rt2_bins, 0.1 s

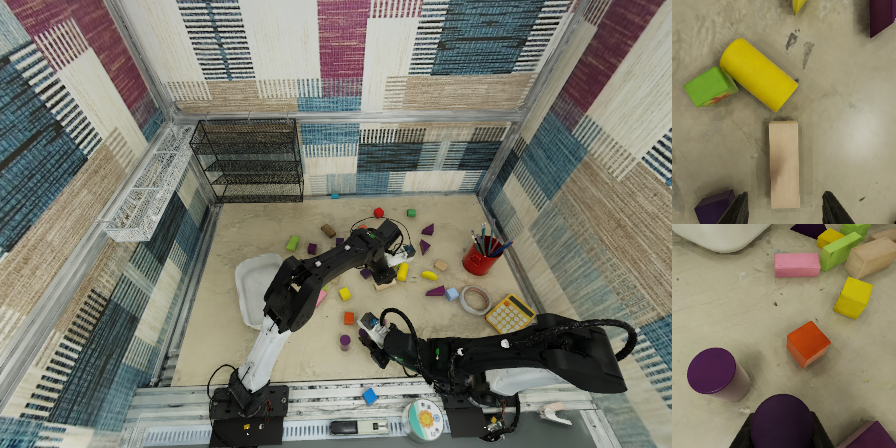R 143 -12 61, 53 60 -60, 76 -65 1, 30. L 327 -94 71, 9 -36 -93, -96 -28 2, 43. Camera -119 76 889, 63 -2 -78, -4 -100 -1

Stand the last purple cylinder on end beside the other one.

0 128 128 126 128 127 128 255 128 127 127 129 128 129 134
